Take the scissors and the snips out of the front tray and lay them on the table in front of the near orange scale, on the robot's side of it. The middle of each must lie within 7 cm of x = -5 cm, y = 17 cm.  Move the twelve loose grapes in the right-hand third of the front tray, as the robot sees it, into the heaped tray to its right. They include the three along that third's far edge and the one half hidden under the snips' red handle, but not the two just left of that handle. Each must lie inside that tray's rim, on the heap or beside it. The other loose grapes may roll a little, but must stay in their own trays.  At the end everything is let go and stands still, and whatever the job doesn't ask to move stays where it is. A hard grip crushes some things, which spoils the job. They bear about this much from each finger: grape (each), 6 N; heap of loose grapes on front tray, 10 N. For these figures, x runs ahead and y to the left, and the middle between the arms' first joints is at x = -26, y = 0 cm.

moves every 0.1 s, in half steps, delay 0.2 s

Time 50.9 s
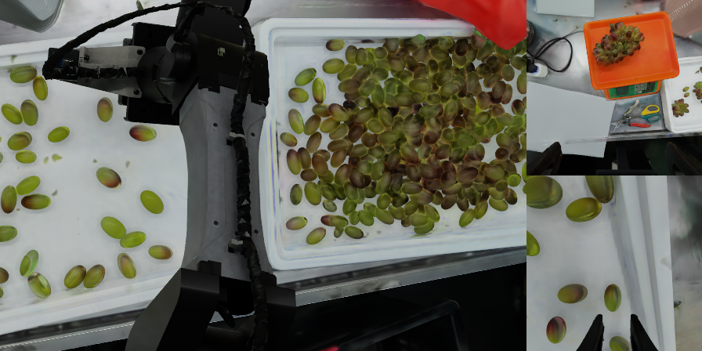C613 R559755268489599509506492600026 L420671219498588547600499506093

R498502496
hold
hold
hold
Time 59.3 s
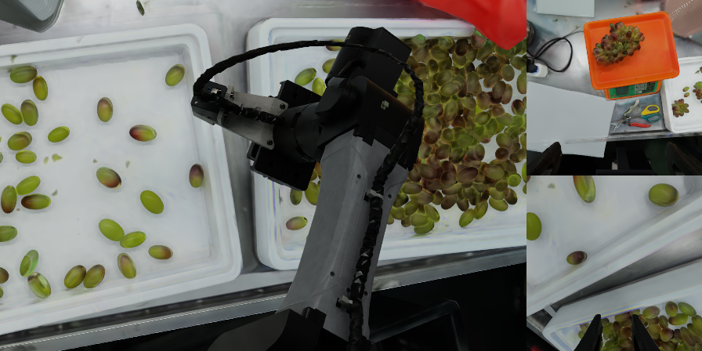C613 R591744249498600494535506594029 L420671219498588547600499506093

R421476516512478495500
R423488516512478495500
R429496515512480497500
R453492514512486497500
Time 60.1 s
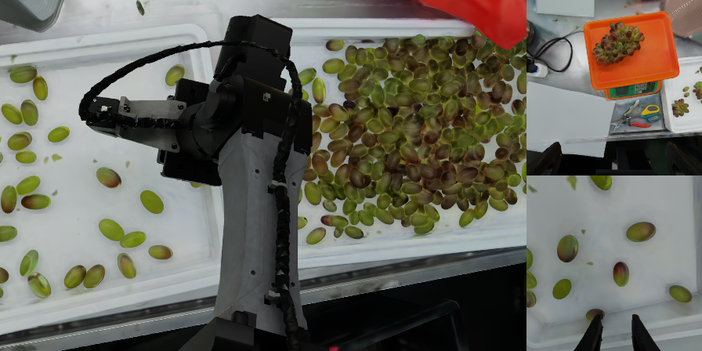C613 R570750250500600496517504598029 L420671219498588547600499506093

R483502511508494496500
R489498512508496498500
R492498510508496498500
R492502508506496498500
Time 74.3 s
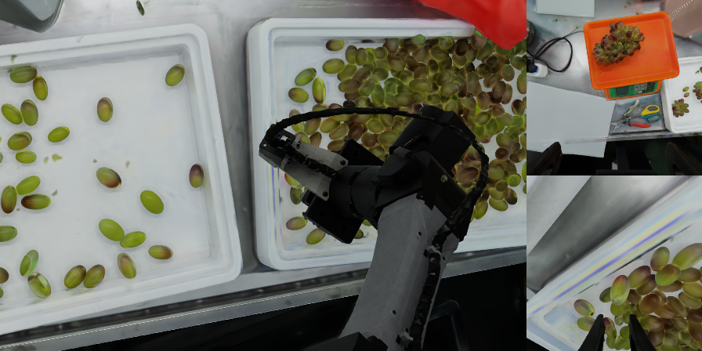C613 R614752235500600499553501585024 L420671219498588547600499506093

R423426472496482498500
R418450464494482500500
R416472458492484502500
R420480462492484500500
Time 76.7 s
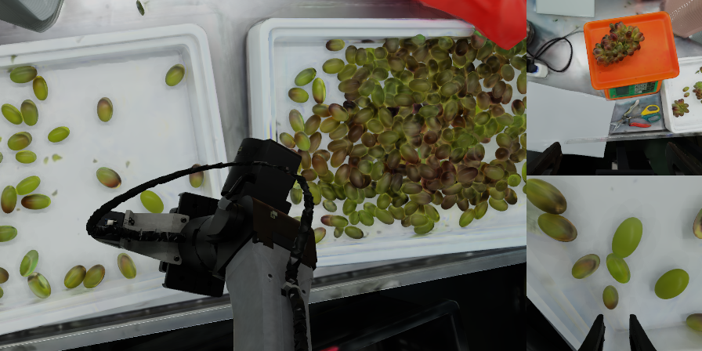C613 R572754219497599488522512597024 L420671219498588547600499506093

R494502492
R494502490
R492502490
R494502490
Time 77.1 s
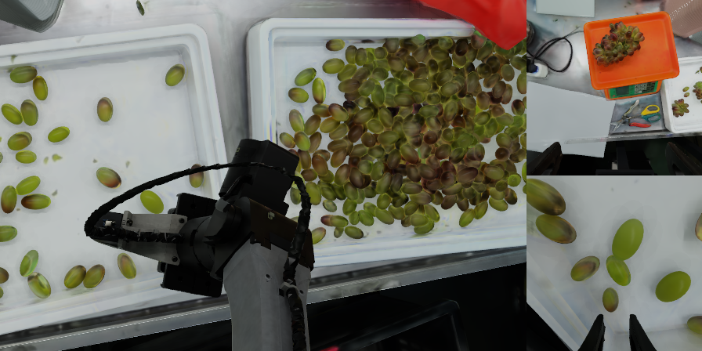C613 R572755219498599488522512597024 L420671219498588547600499506093

R496502492
R500500494
hold
hold
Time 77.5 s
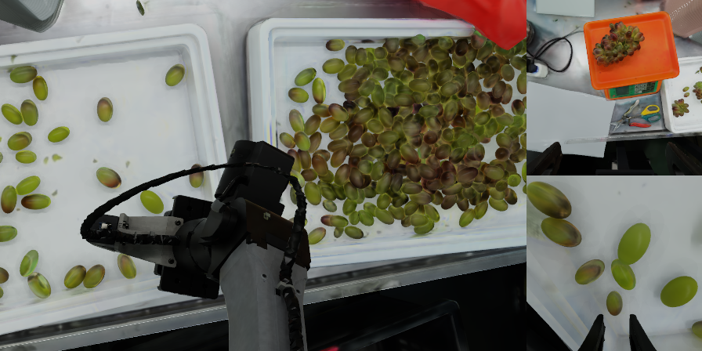C613 R571755218498599487521513597024 L420671219498588547600499506093

hold
R498504498
R498510498
R498520498
R500526500
R500528502
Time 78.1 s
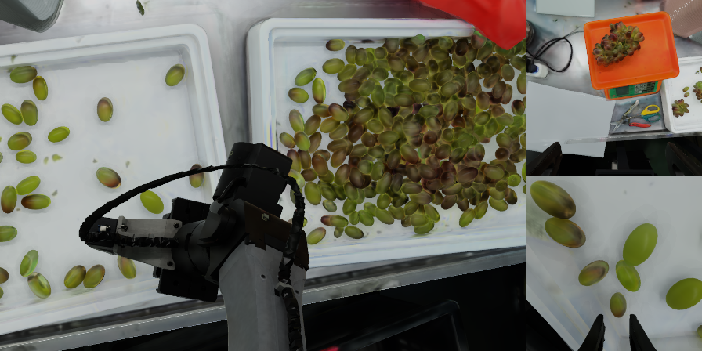C613 R571756217498599486521514597024 L420671219498588547600499506093

R502526502
R502518506502500498495
R502512504502500498495
R502508504502500498495
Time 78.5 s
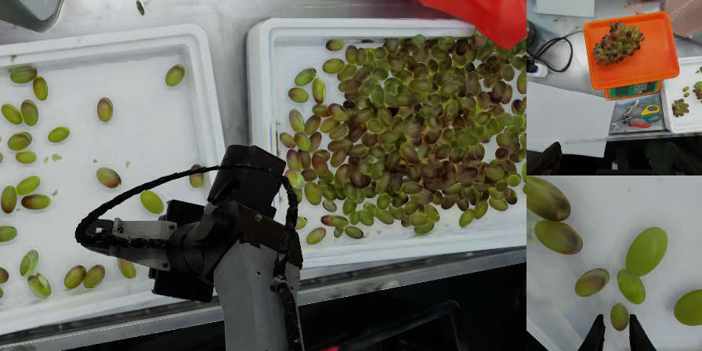C613 R571759217498599486521514597023 L420671219498588547600499506093

R502506504502500500495
R502504504500500500495
R502504504500500500495
R500504504
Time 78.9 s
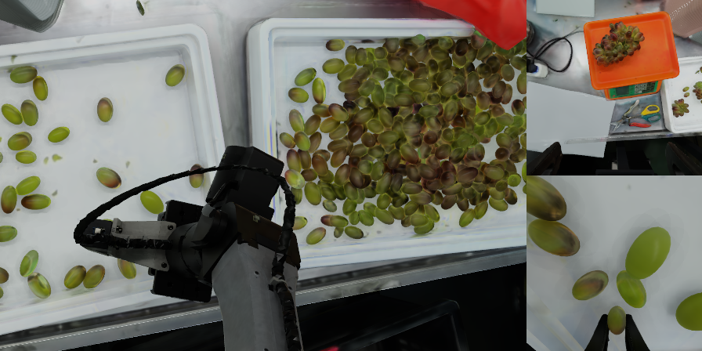C613 R571760217498599487521514597015 L420671219498588547600499506093

R502502504
R502502504
R502502504
R502494506
R502486506
R502474508
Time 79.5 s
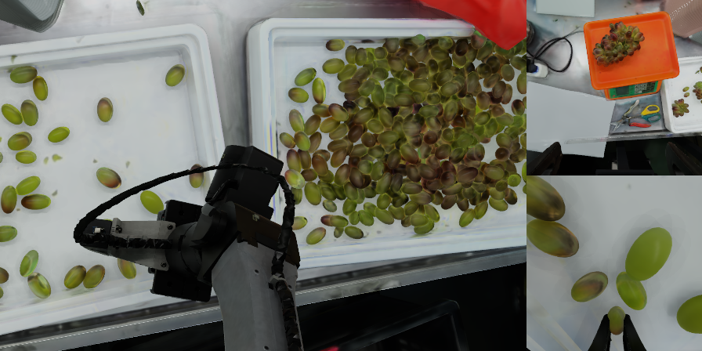C613 R571760217498599486521514597013 L420671219498588547600499506093

R502462506
R500466502
R498472498
R498476498
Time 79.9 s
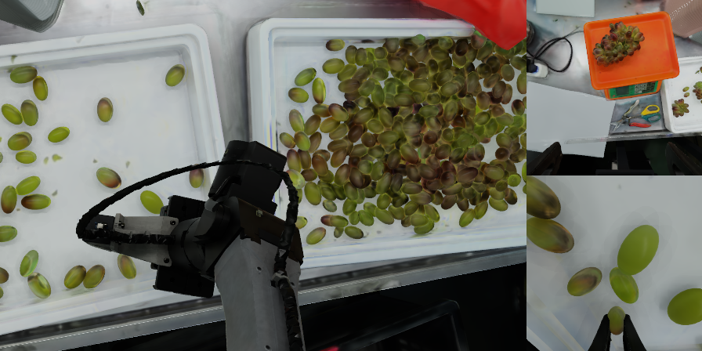C613 R571758218498599486521514597013 L420671219498588547600499506093

R500476500
R500476502
R500476502
R502478504
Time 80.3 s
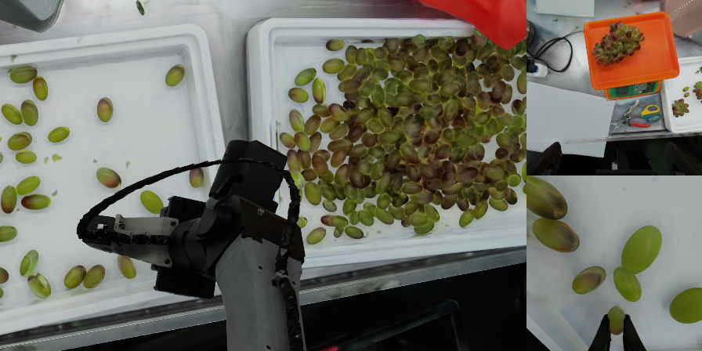C613 R571758217497599485521515597013 L420671219498588547600499506093

R502484504
R500492502
hold
hold
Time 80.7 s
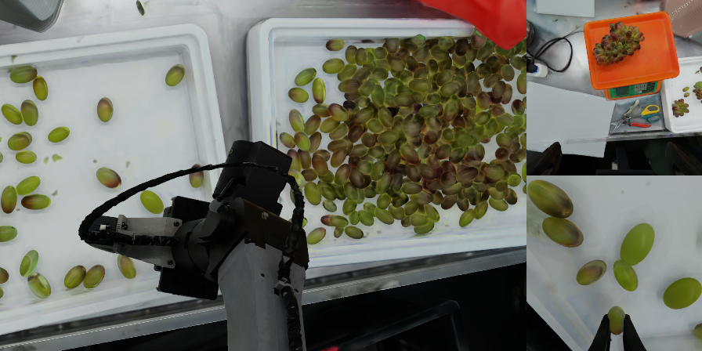C613 R571755218498599487521514597013 L420671219498588547600499506093

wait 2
R510480504502504500500
R520460509504508498500
R543450514506514496500
R563450517506518496500
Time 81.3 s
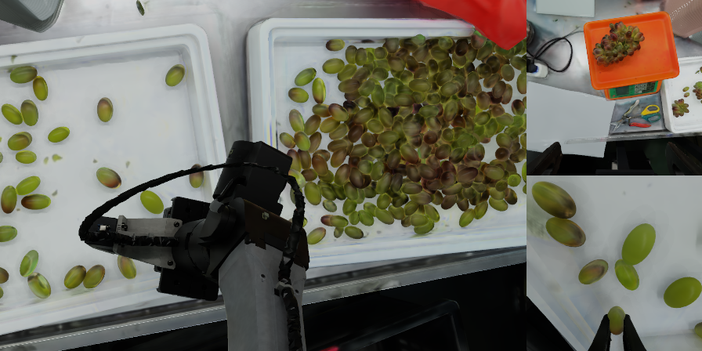C613 R571753218498599487521514597013 L420671219498588547600499506093

R580464510504522498500
R584478506504522498500
R582496502502520500500
R580512500500518502500
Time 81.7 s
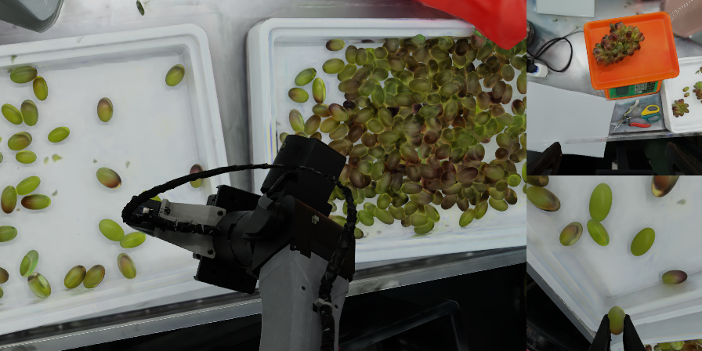C613 R583744223501600494532505595013 L420671219498588547600499506093

R582522502498518504500
R582524504500516504500
R584526506502516502500
R582530506504516504500
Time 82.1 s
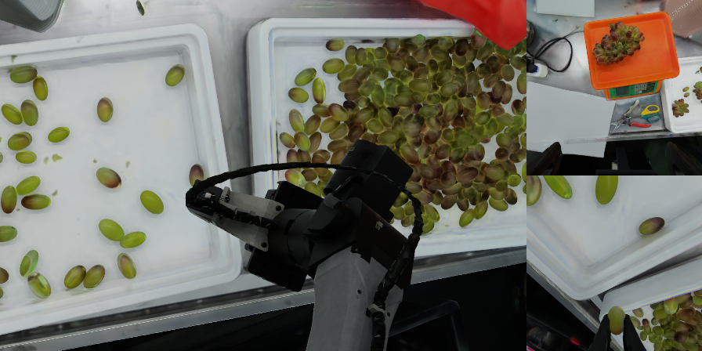C613 R597743224502600496543502590013 L420671219498588547600499506093

R578544508504516504500
R576554510506516504500
R554566507504510506500
R538572508504506506500
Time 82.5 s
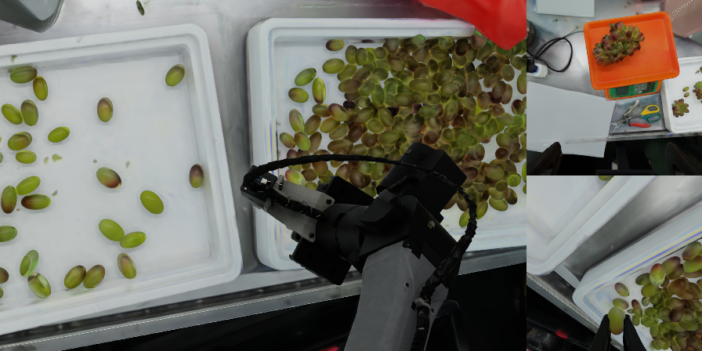C613 R611745225503600498551500586013 L420671219498588547600499506093

R522558509504504504517
R514542509504502502517
R512526511506500502510
R510524508
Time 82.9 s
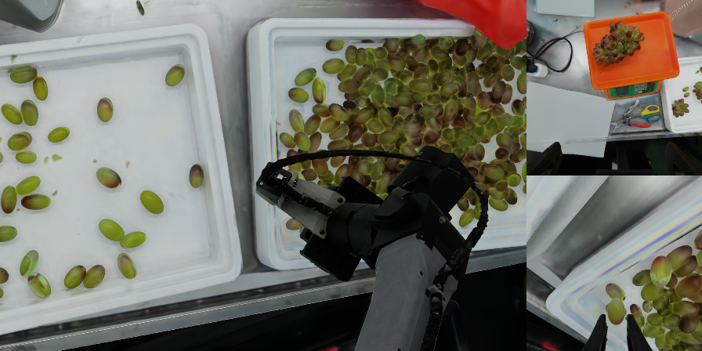C613 R614751225502600498554501584030 L420671219498588547600499506093

R508524506
R508524506
R506498504
R502468502
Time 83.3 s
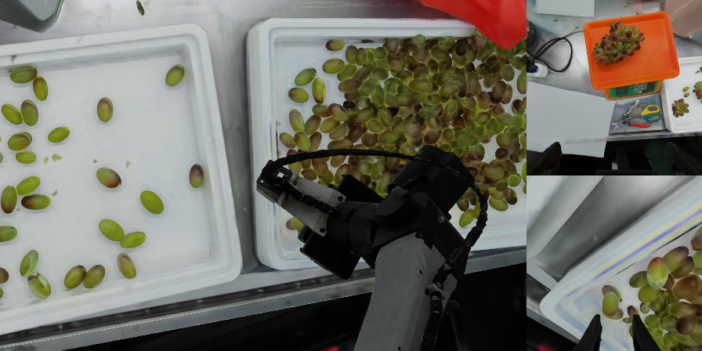C613 R615752226502600499554500584030 L420671219498588547600499506093

R490444506
R474432503
R448442504
R427450511
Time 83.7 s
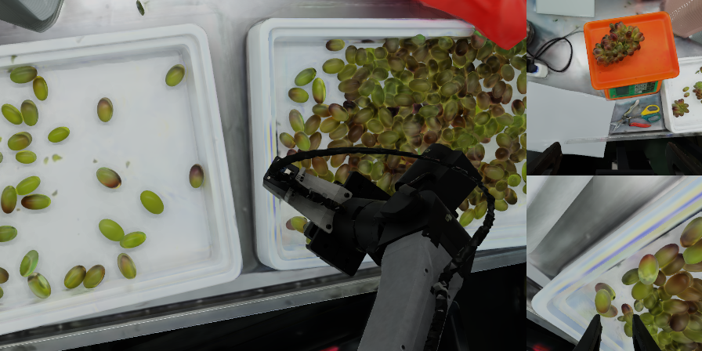C613 R615750227501600500554500584030 L420671219498588547600499506093

R407464518
R397478515
R403484516
R409482518502506498500
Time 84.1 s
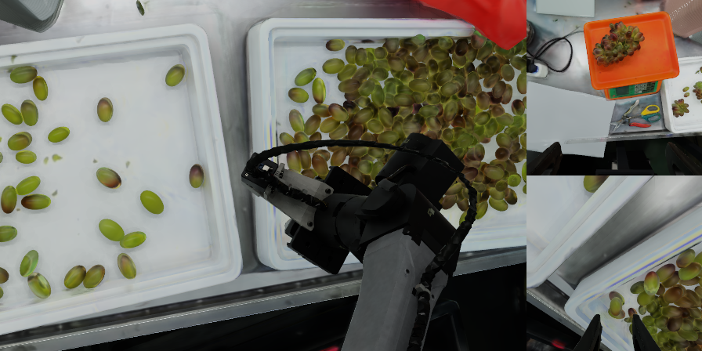C613 R603746229500600498551501586030 L420671219498588547600499506093

R413480520504508496500
R413480522506508496500
R413482520506508496500
R413484520506508496500
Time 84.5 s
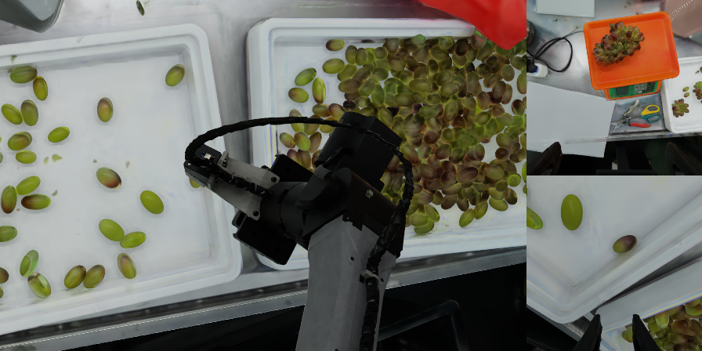C613 R590746231499600497551503586030 L420671219498588547600499506093

R413488520504508496500
R413492520504508498500
R413496518504508498500
R421498514506510498500
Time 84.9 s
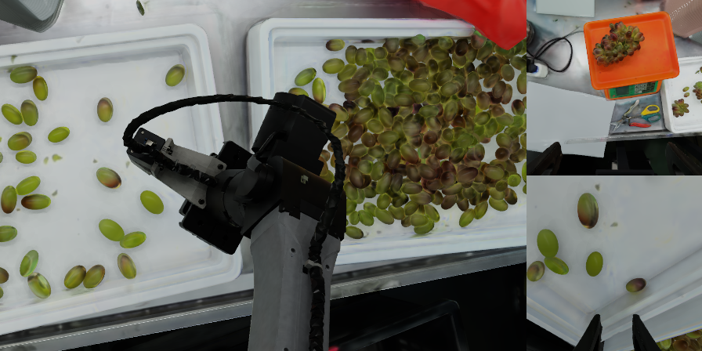C613 R574746235500600498550502586030 L420671219498588547600499506093

R441496511506510498500
R457502510506510496500
R468508509506508496500
R470514505506506498500
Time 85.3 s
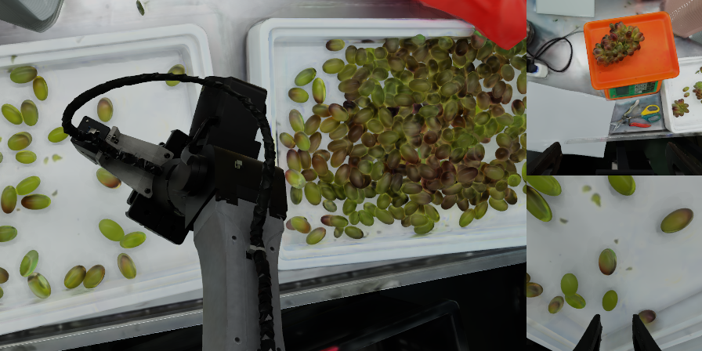C613 R563748237500600498551502586030 L420671219498588547600499506093

R474516503504504498500
R478514503504504498500
R480514503
R480516501
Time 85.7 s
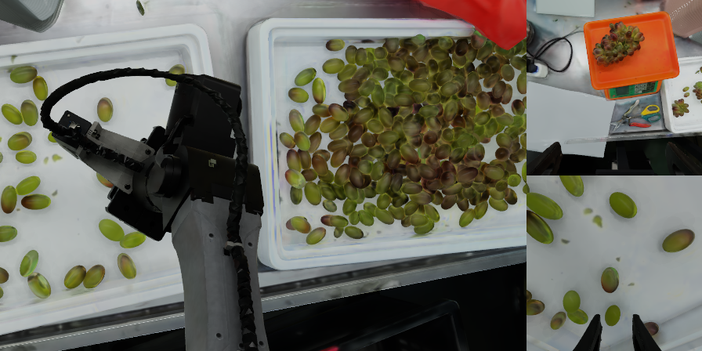C613 R560750238501600499552500585030 L420671219498588547600499506093

R480516497
R480520495
R480522491
R486520491
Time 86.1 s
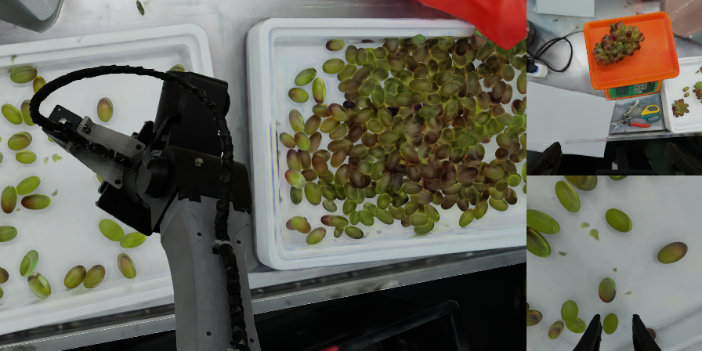C613 R558751240501600502552498585030 L420671219498588547600499506093

R490516490
R492512490
R492510490
R493510488
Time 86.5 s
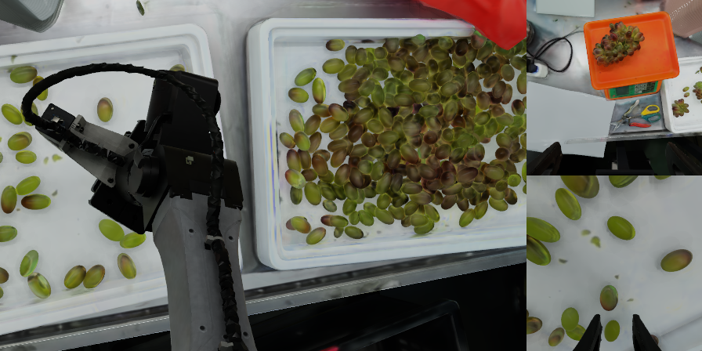C613 R557753240501600502552498585030 L420671219498588547600499506093

R493510488
R492508490
R496504496
hold
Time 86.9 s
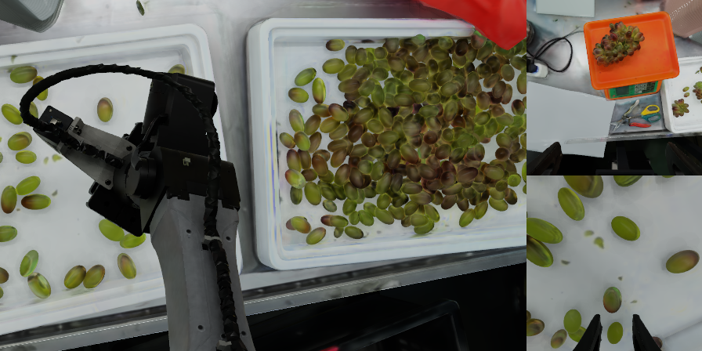C613 R556754239501600501553499585030 L420671219498588547600499506093

hold
hold
R502510498
R502518496498502500500
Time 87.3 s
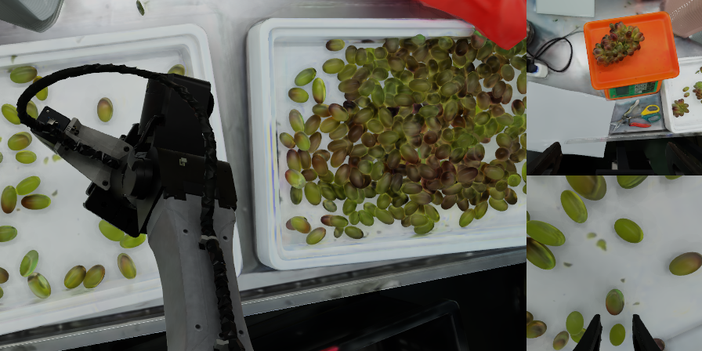C613 R555754239501600501553499585030 L420671219498588547600499506093

R504528496
R504532498
R504528502
R506524506
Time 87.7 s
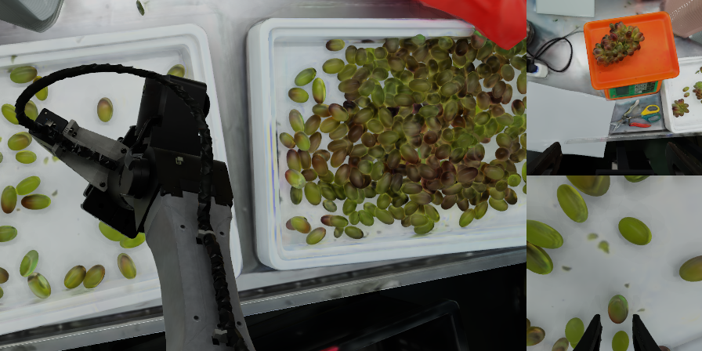C613 R555758238501600499554501584030 L420671219498588547600499506093

R506514508504500498495
R506506506504500498495
R506500504502500498495
R506498502502500500495
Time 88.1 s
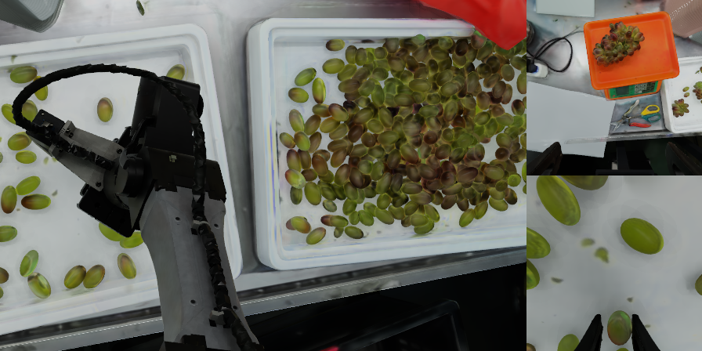C613 R555761238501600499554500584026 L420671219498588547600499506093

R504498502502500500495
R504498502500500500495
R504498500500500500495
R504498500
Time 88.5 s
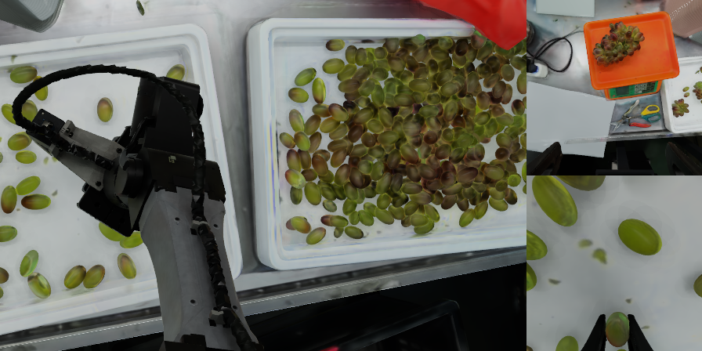C613 R555761239501600500554500584019 L420671219498588547600499506093

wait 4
R502490502
R500482502
R500470502
R502458502
R502460506
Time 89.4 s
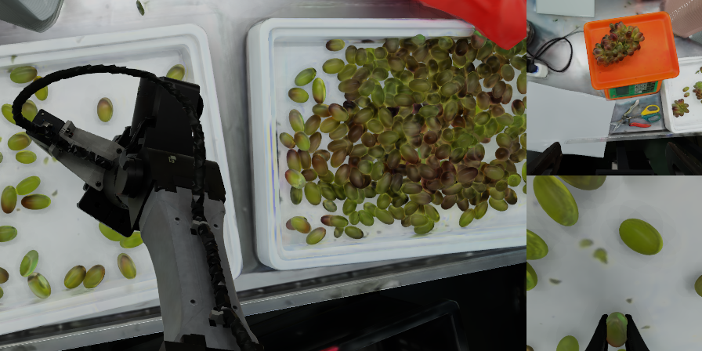C613 R555761238501600499554501584017 L420671219498588547600499506093

R502462508
R504468510506500498500
R504470510506500498500
R503472512508500498500
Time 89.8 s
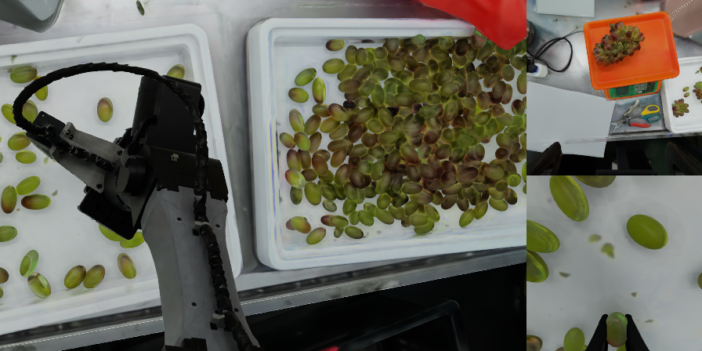C613 R555760237500600497554503584017 L420671219498588547600499506093

R503472512508500498500
R503474512506500498500
R502486508
R502496502
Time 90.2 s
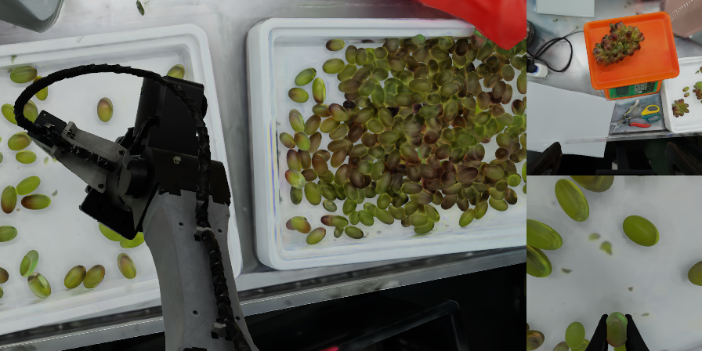C613 R555756238501600500554500584017 L420671219498588547600499506093

hold
R500502496
hold
hold
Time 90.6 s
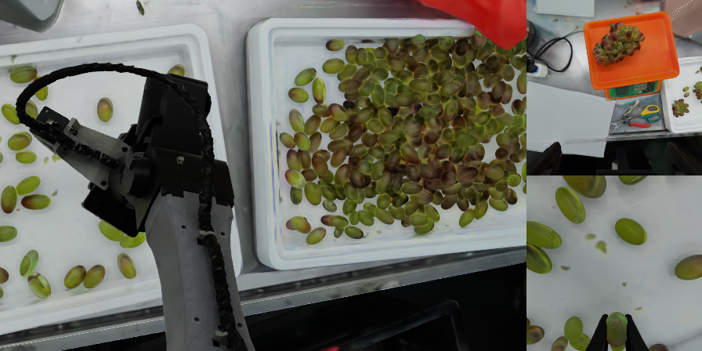C613 R555756239501600500554500584017 L420671219498588547600499506093

R512486501
R522468501
R546458506
R564456511
R576466510502500498500
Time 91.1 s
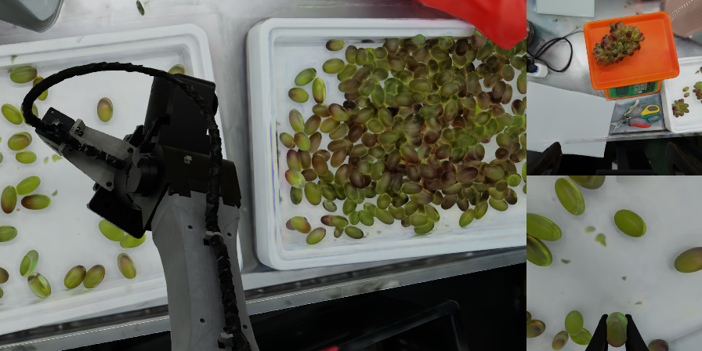C613 R558753239501600499555500584017 L420671219498588547600499506093

R576478506
R574488501
R572498503496496502500
R574512501492496502500
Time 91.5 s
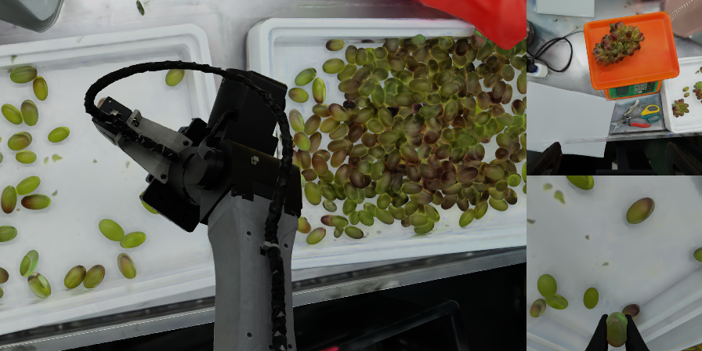C613 R572746242502600503557496582017 L420671219498588547600499506093

R572522499490496504500
R570524499490496504500
R570522499492496504500
R570524499492496504500
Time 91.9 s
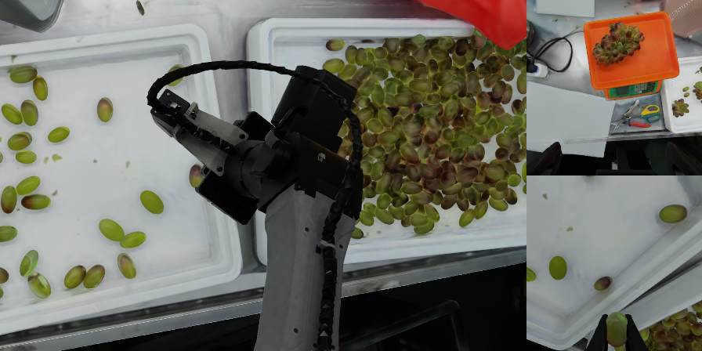C613 R586744244503600504558495581017 L420671219498588547600499506093

R572526499492496504500
R570530499492496504500
R570532499492496506500
R568534499492496506500
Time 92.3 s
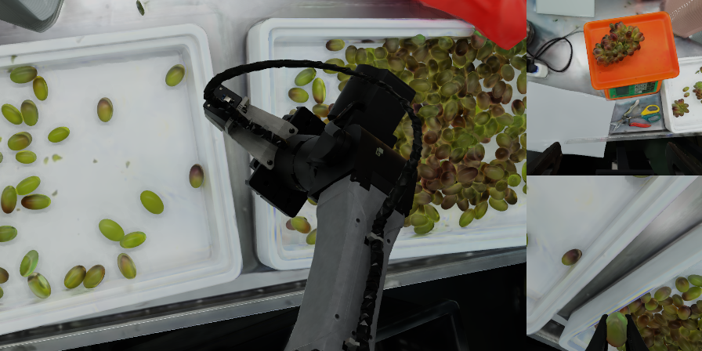C613 R600744245504600504558494581017 L420671219498588547600499506093

R568538499492496506500
R564544499492496506500
R562552499490496508500
R546562496490496508500
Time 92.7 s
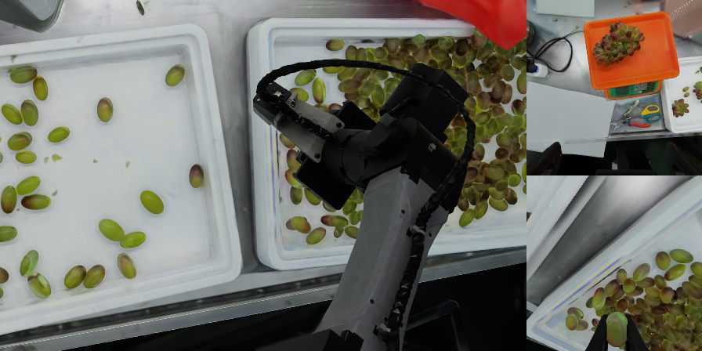C613 R613745247505600505559493581017 L420671219498588547600499506093

R528568491490496508500
R505560486490496510514
R494546492492496508514
R494534496494498506508
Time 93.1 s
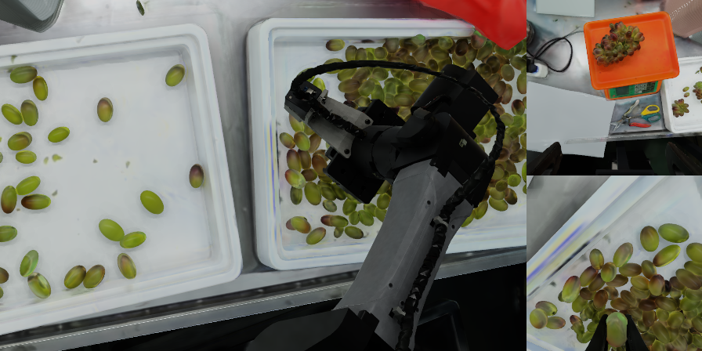C613 R621750247504600503559496581022 L420671219498588547600499506093

R492530498496498504500
R492530498496498504500
R492530498496498504500
R490508496496498504500
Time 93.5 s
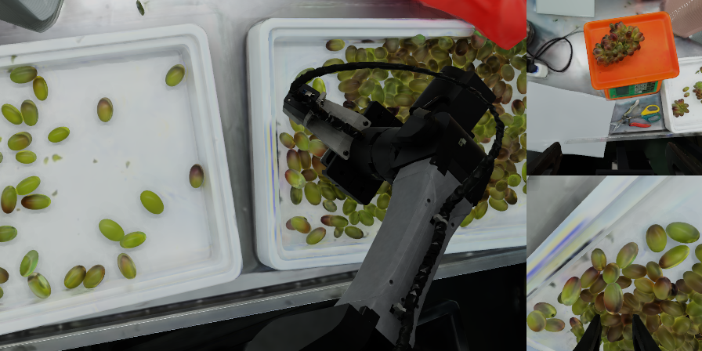C613 R621750247503600502558496581030 L420671219498588547600499506093

R490482496
R476456491
R465438488
R441442481500502500500
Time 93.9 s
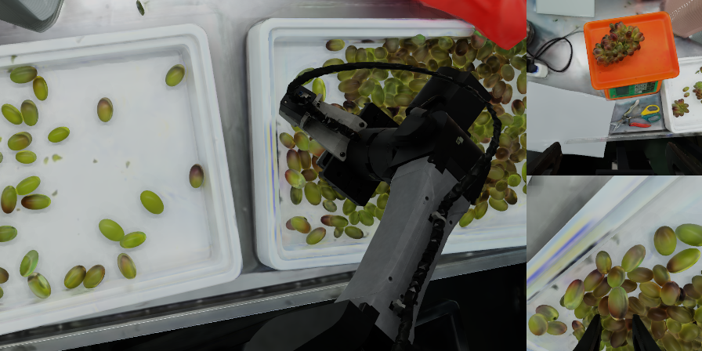C613 R620751246501600500558499581030 L420671219498588547600499506093

R425440480
R419446486506502494500
R424458492510504492500
R430468495510506492500
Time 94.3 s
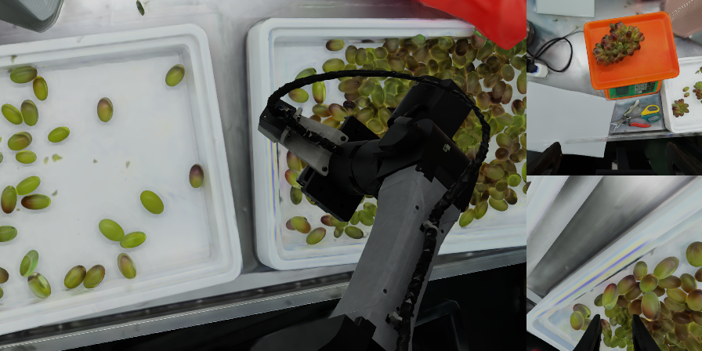C613 R609748240498600495557505582030 L420671219498588547600499506093

R432472495510508492500
R432474495512508493500
R430472493512508493500
R428472493512508493500
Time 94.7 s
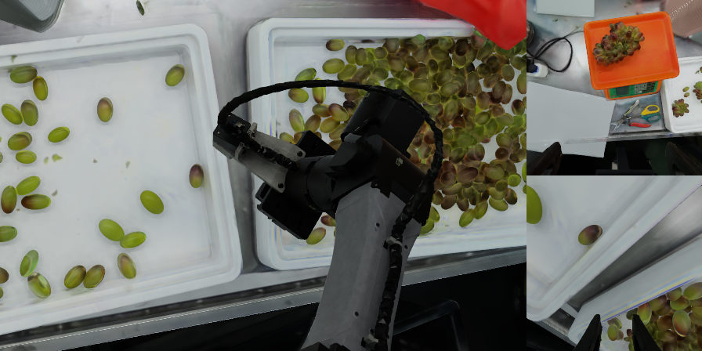C613 R596747236498600495557506582030 L420671219498588547600499506093

R428474495512508493500
R426478493512508493500
R426480491510508492500
R428484491510508494500
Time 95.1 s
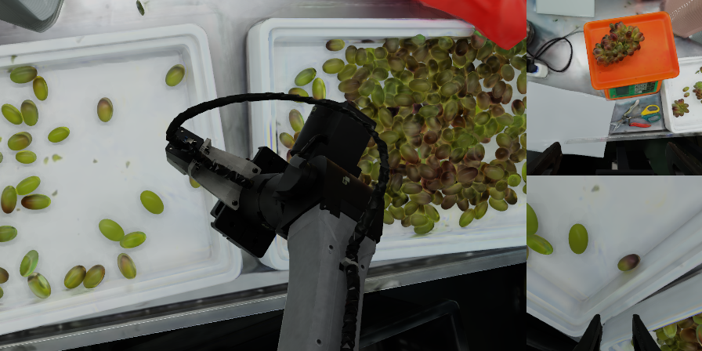C613 R583747231499600495557505582030 L420671219498588547600499506093

R428486491510508494500
R428494489510508494500
R430496489510510494500
R452494496510510494500
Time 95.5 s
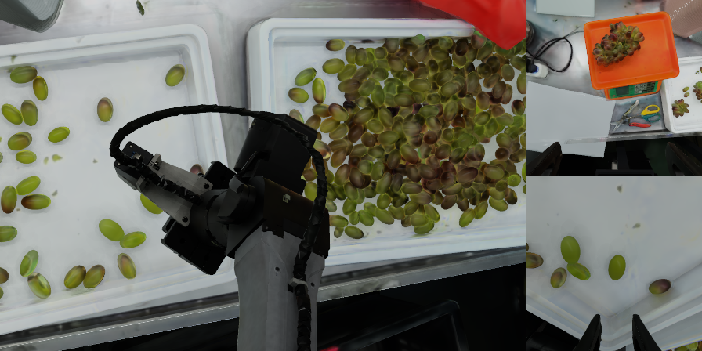C613 R570747227499600495557505582030 L420671219498588547600499506093

R466500502512510495500
R476508505512510497500
R474512501510508496500
R476508505510506496500
